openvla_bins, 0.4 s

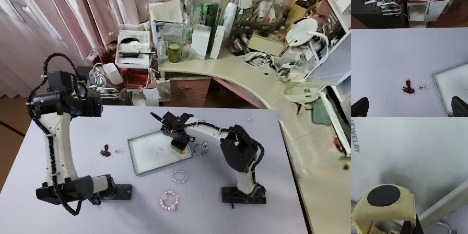R 29 141 967, -1 48 88, 52 -75 42, 2. L -345 -35 758, -2 1 100, 100 3 2, 94. Camera 967, 1 -48 -88

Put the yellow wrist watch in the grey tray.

128 128 127 128 127 128 0 128 128 128 128 128 128 255
